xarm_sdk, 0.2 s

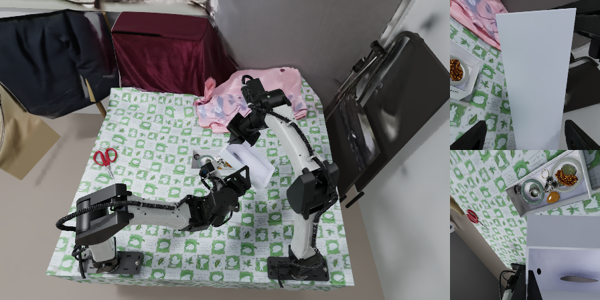R 353 -72 231, 5 50 -86, -47 -75 -47, 2. L 261 -101 177, 90 -39 -21, -4 -55 83, 76. Camera -148 -49 932, 55 0 -83, 3 -100 3
right.set_servo_cartesian([353.4, -71.5, 231.1, -151.6, 11.5, -25.6])
right.set_gripper_position(15)
left.set_servo_cartesian([261.1, -101.4, 177.1, 104.4, -30.7, 59.2])
left.set_gripper_position(685)

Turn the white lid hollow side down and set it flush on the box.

right.set_servo_cartesian([356.6, -69.3, 234.3, -150.3, 10.6, -25.1])
right.set_gripper_position(0)
left.set_servo_cartesian([271.8, -108.5, 180.5, 103.1, -29.2, 58.4])
